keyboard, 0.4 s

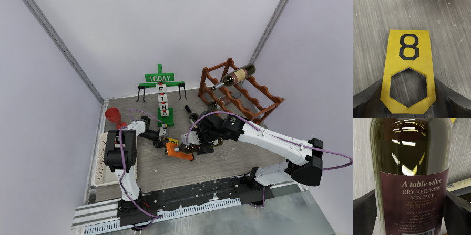R 112 650 256, -49 87 0, -26 -14 96, 74. L -64 804 329, 86 51 -7, -8 0 -100, 51. Camera 824, 0 84 54, 100 1 0

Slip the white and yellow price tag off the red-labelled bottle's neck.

R> x15 L> a1 z22
